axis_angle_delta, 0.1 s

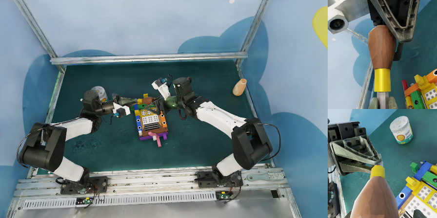R 293 -7 212, 24 87 -44, 75 -45 -48, 60. L 316 70 212, 30 -95 -8, -57 -11 -81, 11. Camera -196 -40 946, 54 -3 -84, -5 -100 0

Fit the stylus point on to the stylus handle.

right position: 0.5 0.4 2.7; rotation: 0.73 -0.54 -0.42 15.6; gripper: 6.0
left position: 0.1 0.0 0.2; rotation: -0.09 -0.42 0.90 1.0; gripper: 0.0
